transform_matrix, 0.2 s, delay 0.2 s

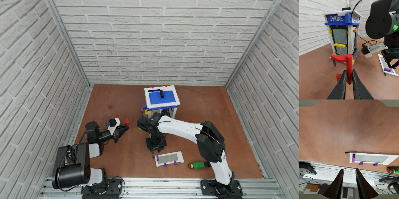R 163 32 75, -28 -1 -96, 20 -98 -5, 27. L 276 200 139, 51 -85 -13, -86 -51 0, 11. Camera -121 68 897, 62 0 -78, 1 -100 1
right matrix: 0.939 0.201 -0.280 0.163 0.208 -0.978 -0.007 0.032 -0.275 -0.052 -0.960 0.075; gripper: 0.027
left matrix: 0.065 -0.858 0.510 0.276 -0.114 -0.514 -0.850 0.200 0.991 -0.003 -0.132 0.139; gripper: 0.011

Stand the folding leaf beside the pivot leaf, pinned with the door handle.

right matrix: 0.926 0.184 -0.330 0.158 0.172 -0.983 -0.065 0.021 -0.336 0.004 -0.942 0.064; gripper: 0.028
left matrix: 0.064 -0.858 0.510 0.276 -0.115 -0.514 -0.850 0.200 0.991 -0.004 -0.131 0.139; gripper: 0.000
